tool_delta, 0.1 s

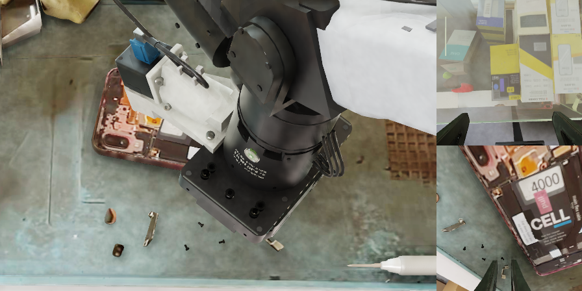R 106 676 296, -2 100 2, 62 0 79, 17. L -369 395 247, -2 88 47, 100 -1 5, 92. Camera 700, 12 89 45, 99 -13 0

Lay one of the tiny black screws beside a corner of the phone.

R496499512501496500499 L500500500
